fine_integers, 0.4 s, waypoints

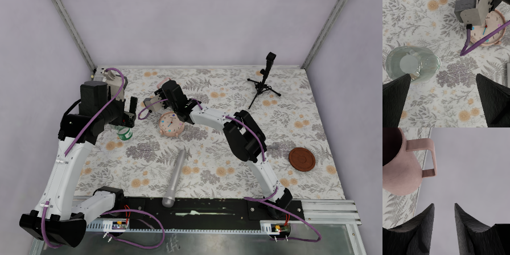R 500 117 152, 81 45 -38, 28 28 92, 25. L 272 257 270, 76 -14 -63, -24 -97 -7, 85. Camera -183 -4 945, 51 3 -86, 2 -100 -2
50030,11683,15170,10073,19510,12334,2520,27197,25746,26975,27725,-3845,13346,8460

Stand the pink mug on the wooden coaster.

51331,11989,13655,10131,19783,12349,2480,27880,24850,27783,26768,-3459,13803,8460
